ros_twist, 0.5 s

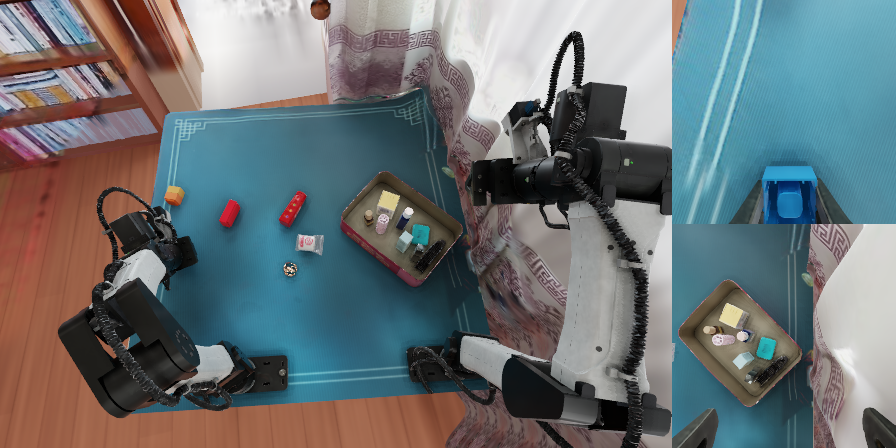R 273 -267 307, 46 3 -89, 1 -100 -3, 94. L 282 387 22, 40 12 -91, 29 -96 0, 31. Camera -2 19 816, 39 -1 -92, -6 -100 -1

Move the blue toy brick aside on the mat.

right_twist: {linear: {x: 0.000, y: 0.000, z: 0.000}, angular: {x: 0.00, y: 0.00, z: 0.00}}
right_gripper: {position: 0.094}
left_twist: {linear: {x: 0.098, y: -0.026, z: 0.118}, angular: {x: 0.01, y: -0.01, z: -0.26}}
left_gripper: {position: 0.020}
